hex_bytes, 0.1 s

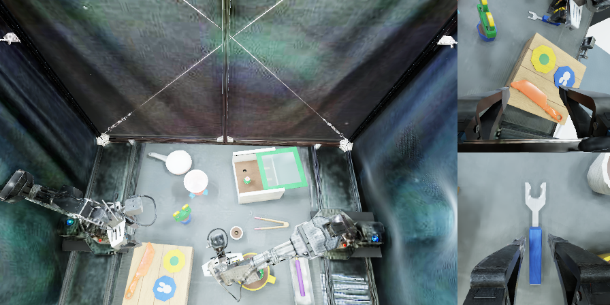R -10 1186 100, -10 94 34, 96 0 28, 24. L -288 965 155, 49 85 -18, 33 -37 -87, 65. Camera 1220, 2 90 43, 100 -2 0

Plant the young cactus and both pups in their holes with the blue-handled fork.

7F87FB82080B800803913800800800800800800000
